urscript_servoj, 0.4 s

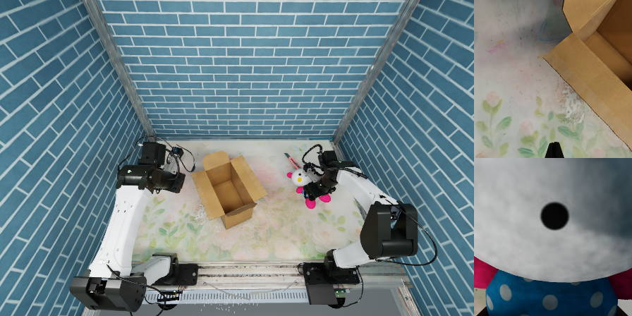R joints 1 86 63 -57 -4 -21, 295 -288 116, 17 7 -98, 38 -92 0, 72. L joints -3 66 77 -70 7 13, 263 272 268, 49 -16 -86, -30 -95 0, 0. Camera -131 62 880, 64 -1 -77, -1 -100 1
servoj([0.0155, 1.5026, 1.1011, -0.9875, -0.0741, -0.3710]) # right
rq_move(59) # right
servoj([-0.0447, 1.1553, 1.3391, -1.2300, 0.1284, 0.2255]) # left
rq_move(255) # left

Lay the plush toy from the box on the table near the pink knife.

servoj([-0.1251, 1.5429, 1.0450, -0.8991, -0.1120, -0.5415]) # right
rq_move(75) # right
